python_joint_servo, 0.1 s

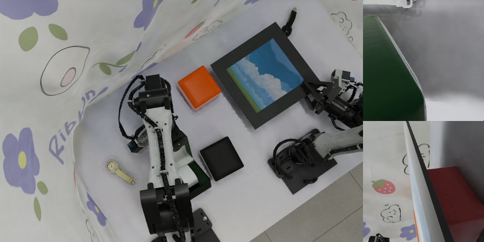R joints -85 101 32 -64 -74 -40, 172 -349 80, 94 26 -20, -21 1 -98, 45. L joints -25 115 90 -83 4 -111, 273 90 77, -30 6 -95, 95 -4 -30, 84. Camera 210 83 977, 9 -6 -99, -56 -83 0
right.servo_j([-1.486, 1.759, 0.558, -1.117, -1.290, -0.698])
right.gripper.move(0.045)
left.servo_j([-0.432, 2.006, 1.576, -1.443, 0.075, -1.946])
left.gripper.move(0.084)

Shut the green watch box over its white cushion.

right.gripper.move(0.044)
left.servo_j([-0.427, 2.030, 1.590, -1.513, 0.105, -1.967])
